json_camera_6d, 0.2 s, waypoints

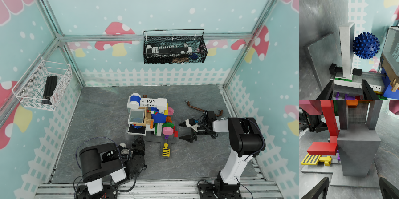R 187 191 906, -96 12 27, 8 -77 63, 82. L -51 230 855, 13 -65 75, 4 -75 -66, 47. Camera 892, 0 -63 -77
{"right": {"position": [0.187, 0.191, 0.906], "rotation": [-0.282, -0.627, -0.726, 0.083, -0.770, 0.632], "gripper": 0.082}, "left": {"position": [-0.051, 0.230, 0.855], "rotation": [-0.991, -0.115, 0.068, 0.041, -0.749, -0.662], "gripper": 0.047}}

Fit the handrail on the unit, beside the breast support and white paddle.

{"right": {"position": [0.239, 0.154, 0.932], "rotation": [-0.313, -0.823, -0.473, 0.306, -0.559, 0.771], "gripper": 0.035}, "left": {"position": [-0.081, 0.177, 0.769], "rotation": [-0.913, -0.372, 0.167, 0.154, -0.694, -0.703], "gripper": 0.048}}
